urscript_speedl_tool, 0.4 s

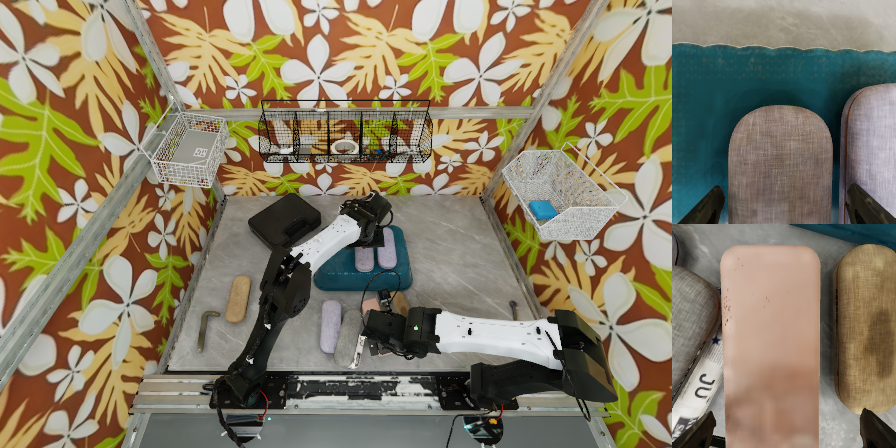R 136 778 250, -7 92 37, 97 -3 25, 92. L 89 751 542, 11 90 41, 99 -12 -1, 76. Camera 864, -1 77 64, 100 1 0

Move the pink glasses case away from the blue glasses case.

speedl(in_tool([-0.023, -0.001, 0.055, 0.02, 0.00, -0.02]), a=5) # right
rq_move(2) # right
speedl(in_tool([0.035, 0.010, -0.088, -0.01, 0.01, 0.00]), a=5) # left
rq_move(32) # left
